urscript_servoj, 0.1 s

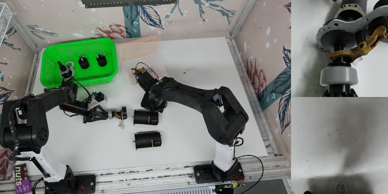R joints 39 112 76 -43 -2 64, 307 -49 31, 11 16 -98, -42 -89 -19, 0. L joints -1 109 59 -47 51 80, 284 168 41, -12 -77 -62, -95 -9 29, 26. Camera -43 -7 847, 45 -3 -89, -8 -100 -1
servoj([0.6812, 1.9501, 1.3308, -0.7521, -0.0354, 1.1257]) # right
rq_move(255) # right
servoj([-0.0180, 1.9110, 1.0310, -0.8284, 0.8856, 1.3949]) # left
rq_move(184) # left

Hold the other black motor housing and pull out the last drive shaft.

servoj([0.6846, 1.9515, 1.3311, -0.7897, -0.0538, 1.1247]) # right
servoj([-0.0185, 1.8995, 1.0241, -0.8201, 0.9299, 1.3899]) # left
rq_move(255) # left
